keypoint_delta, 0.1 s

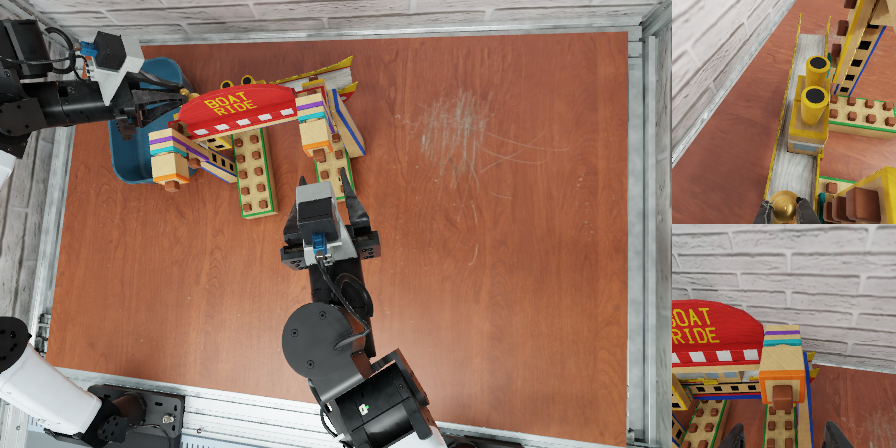R -84 413 87, -17 17 97, 98 7 16, 43. L -324 491 248, 78 54 30, 35 1 -94, 12. Camera 696, -16 98 10, 99 17 0

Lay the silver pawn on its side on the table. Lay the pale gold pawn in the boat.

R500500500496500499504500501 L501511504496500513504500490
